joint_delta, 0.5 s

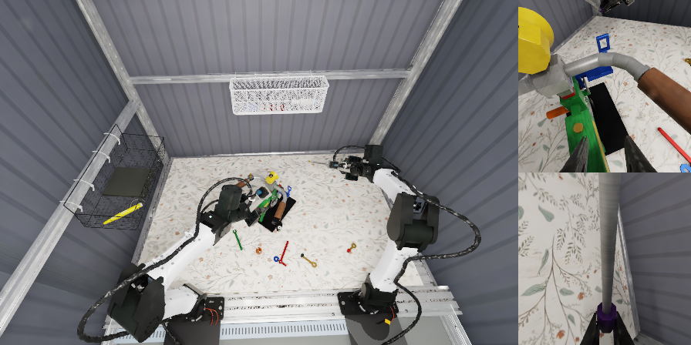R joints -8 111 84 -19 -26 -86, 522 -307 146, 69 35 -64, 71 -18 68, 13. L joints -31 73 48 -7 21 22, 299 54 198, 49 -71 -50, -86 -50 -14, 34. Camera -118 74 898, 64 -1 -77, -3 -100 -1

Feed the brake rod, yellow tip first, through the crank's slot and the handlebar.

R539522490731384468487 L500501500502499500501
